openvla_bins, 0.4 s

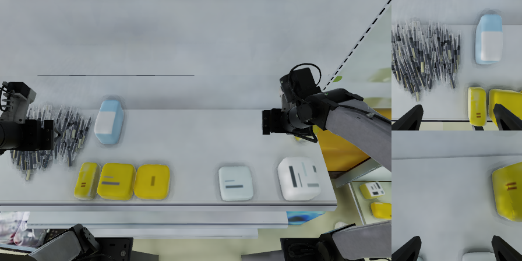R 251 -13 703, 0 13 99, 100 3 0, 89. L -387 11 582, 0 1 100, 100 0 0, 88. Camera 715, 0 -49 -87

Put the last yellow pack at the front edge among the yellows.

168 125 137 140 122 120 250 128 128 128 128 128 128 247
